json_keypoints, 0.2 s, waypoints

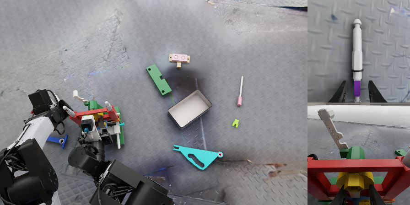R 429 75 140, 96 -12 -26, -13 -99 0, 36. L 558 221 20, 49 -1 -87, 37 -90 22, 36. Camera 165 -64 875, 34 -10 -93, -29 -96 0
{"right": {"points": [314.4, 89.6, 170.8, 433.0, 103.0, 140.0, 425.8, 46.9, 139.9]}, "left": {"points": [499.0, 222.7, 124.1, 568.4, 196.0, 25.9, 547.5, 246.5, 13.3]}}

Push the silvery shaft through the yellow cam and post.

{"right": {"points": [314.4, 89.6, 170.7, 433.0, 103.2, 139.8, 425.9, 47.1, 139.7]}, "left": {"points": [500.2, 221.7, 125.6, 569.8, 194.5, 27.5, 548.9, 245.5, 14.9]}}
